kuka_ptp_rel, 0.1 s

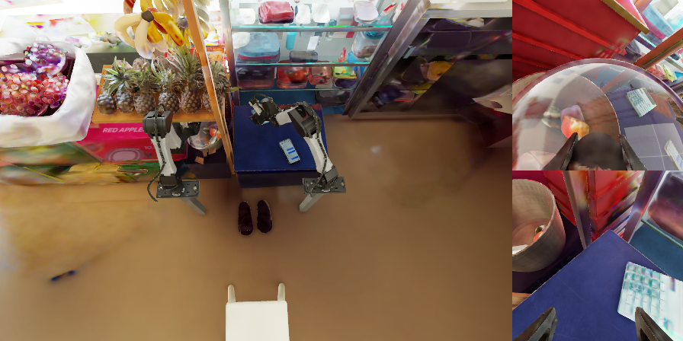R joints 34 139 79 17 -9 -8, 458 -31 231, 51 54 -67, 72 -69 -1, 70. L joints 1 127 26 74 25 -25, 394 301 261, 81 -42 -40, -15 -82 55, 40. Camera -338 -14 1498, 33 -1 -94, -3 -100 0

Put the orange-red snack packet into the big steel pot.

R: PTP_REL {A1 -0.01, A2 -0.07, A3 -0.11, A4 0.09, A5 -0.09, A6 0.00}
R: GRIP(70.4)
L: PTP_REL {A1 -1.13, A2 0.84, A3 1.20, A4 -0.20, A5 -2.37, A6 0.49}
L: GRIP(0.0)
